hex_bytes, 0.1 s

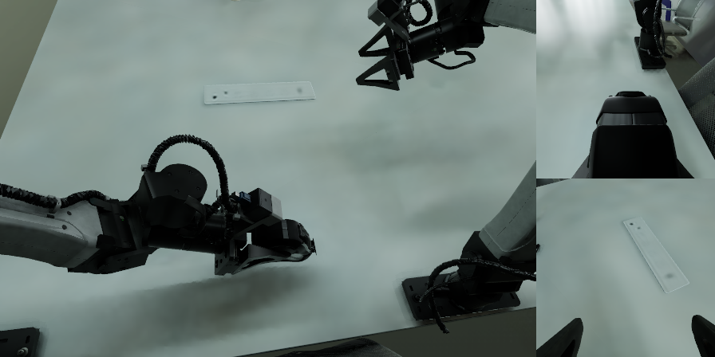R 224 384 552, -79 59 18, 22 1 97, 93. L 44 466 196, 93 37 5, 7 -4 -100, 45. Camera 566, 6 83 56, 100 -7 0

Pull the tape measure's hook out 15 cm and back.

7FF8047FC8008008000007DC87A83F7E781080CFFF
